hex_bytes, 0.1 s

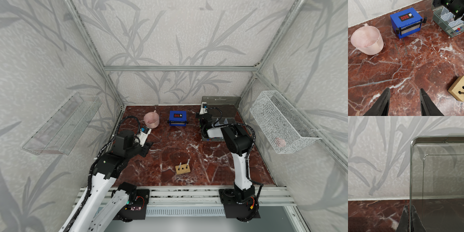R 215 652 625, 3 -2 100, 100 0 -3, 2. L -147 573 283, 39 64 66, 86 1 -51, 40. Camera 798, -1 77 63, 100 1 0

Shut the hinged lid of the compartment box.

8118027DF802851800FFF80080080080080080090B
